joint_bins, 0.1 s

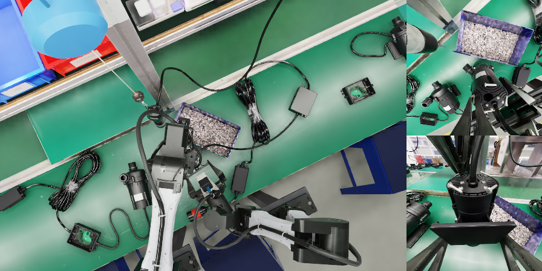R joints 60 85 21 36 52 21, 272 -17 114, 95 10 -29, 11 -99 1, 80. L joints -33 113 114 -83 1 4, 338 12 197, 13 -9 -99, -59 -80 0, 5. Camera 286 -40 1087, 9 -4 -100, -43 -90 0

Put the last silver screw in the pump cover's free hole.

128 128 128 128 128 128 207 128 128 128 128 128 128 45
